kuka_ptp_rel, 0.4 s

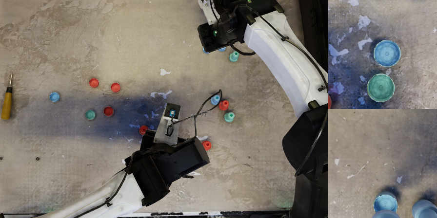R joints 19 132 116 -57 -1 0, 486 -128 70, 25 10 -96, 34 -94 -1, 16. L joints -63 101 60 -29 -24 -44, 231 1 50, 50 -11 -86, -25 -97 -2, 49. Camera 155 11 752, 21 -1 -98, -2 -100 1

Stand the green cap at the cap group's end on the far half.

R: PTP_REL {A1 -0.09, A2 0.41, A3 -1.10, A4 1.67, A5 -0.06, A6 -0.08}
R: GRIP(2.0)
L: PTP_REL {A1 1.73, A2 2.83, A3 -0.32, A4 3.96, A5 0.64, A6 1.77}
L: GRIP(50.1)
